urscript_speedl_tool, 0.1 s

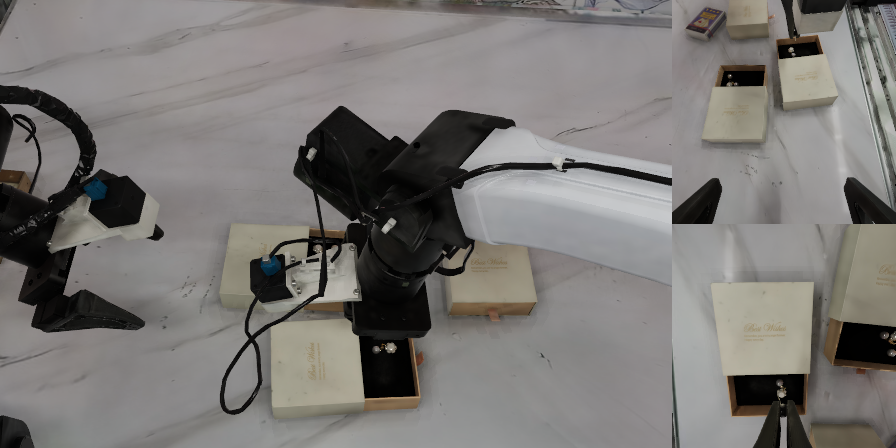R 31 613 298, -19 98 1, -6 -2 100, 7. L -180 576 325, 74 68 -2, -5 2 -100, 92. Camera 707, 0 83 55, 100 -1 0

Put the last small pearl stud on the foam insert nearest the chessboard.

speedl(in_tool([0.036, 0.078, 0.025, 0.01, -0.02, 0.05]), a=5) # right
rq_move(245) # right
speedl(in_tool([0.000, 0.000, 0.000, 0.00, 0.00, 0.00]), a=5) # left
rq_move(0) # left
